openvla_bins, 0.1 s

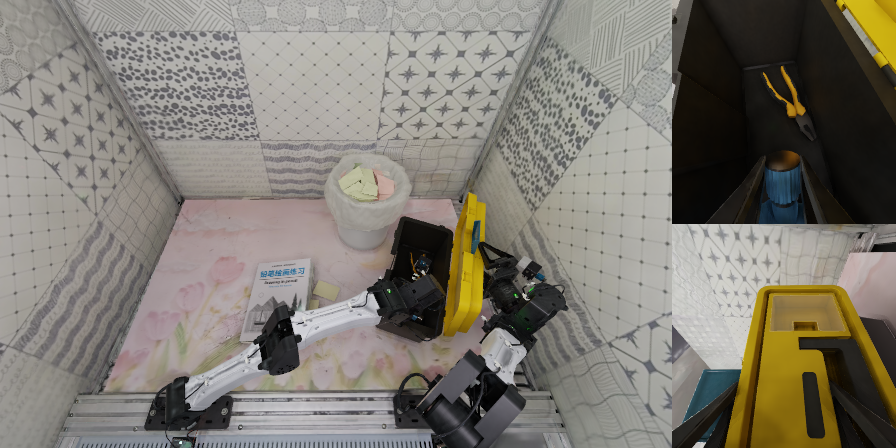R 359 84 754, -28 -72 64, 7 65 76, 86. L 213 189 864, 33 -4 94, 86 43 -28, 35. Camera 887, 0 -63 -77

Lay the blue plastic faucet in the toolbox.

128 128 128 128 128 128 122 129 132 134 123 129 126 0
